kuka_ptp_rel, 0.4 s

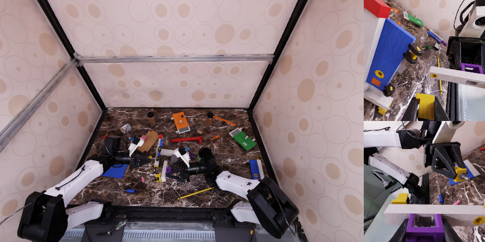R joints 38 74 24 38 -58 24, 157 -2 191, -11 99 -10, 82 3 -57, 38. L joints -12 68 36 -18 62 14, 226 109 175, 13 -93 -35, -81 -30 50, 21. Camera -121 -72 885, 64 2 -77, 2 -100 -1

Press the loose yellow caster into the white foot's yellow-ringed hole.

R: PTP_REL {A1 0.33, A2 0.53, A3 0.23, A4 0.88, A5 -0.19, A6 -0.25}
R: GRIP(0.0)
L: PTP_REL {A1 -2.88, A2 -0.28, A3 -1.00, A4 5.09, A5 -0.90, A6 -4.53}
L: GRIP(16.2)
